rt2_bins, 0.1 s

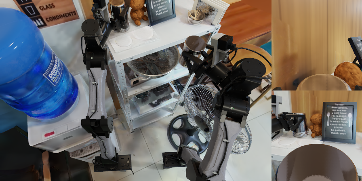R 290 -158 65, 83 55 7, 55 -83 0, 63. L 518 102 97, 84 -45 30, -47 -88 -1, 91. Camera -83 47 458, 50 0 -87, -5 -100 -2

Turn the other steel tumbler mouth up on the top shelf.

0 128 128 128 128 128 128 195 128 128 129 128 128 128 0
